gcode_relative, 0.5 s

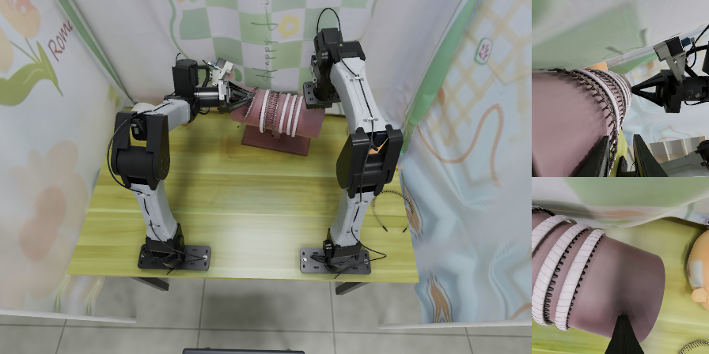R 405 -169 210, 27 3 -96, 16 -99 1, 0. L 428 32 215, 16 -98 -12, -31 -17 94, 22. Camera -185 -21 885, 46 0 -89, 2 -100 2

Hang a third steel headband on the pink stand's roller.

T2 G91 G1 X-2.9 Y-7.1 Z3.6 A18.8 B-5.4 C3.5 S23.1
